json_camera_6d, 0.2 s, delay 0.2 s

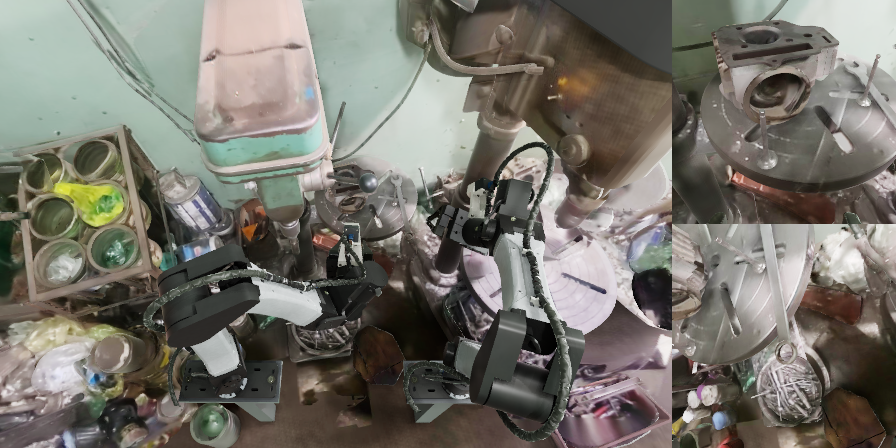R 248 10 858, -33 -7 94, 88 35 34, 93. L 37 49 879, 8 -62 78, 100 5 -6, 51. Camera 817, -3 -56 -83
{"right": {"position": [0.248, 0.010, 0.858], "rotation": [0.348, -0.936, 0.054, 0.876, 0.345, 0.336], "gripper": 0.093}, "left": {"position": [0.037, 0.049, 0.879], "rotation": [-0.004, -0.782, -0.624, 0.997, 0.046, -0.064], "gripper": 0.051}}

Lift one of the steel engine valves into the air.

{"right": {"position": [0.227, 0.001, 0.862], "rotation": [0.382, -0.921, 0.078, 0.805, 0.373, 0.462], "gripper": 0.093}, "left": {"position": [0.030, 0.044, 0.897], "rotation": [-0.010, -0.812, -0.583, 0.999, 0.012, -0.034], "gripper": 0.050}}
